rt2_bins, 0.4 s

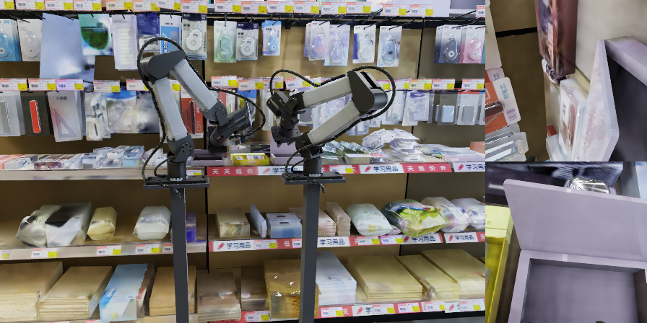R 207 -175 83, 74 -7 -66, 4 -99 15, 38. L 220 104 77, 88 20 -44, -44 -5 -90, 36. Camera -1194 157 329, 97 -12 -22, -12 -99 0

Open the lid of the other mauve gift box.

0 128 128 128 128 128 128 153 161 131 140 86 118 150 156
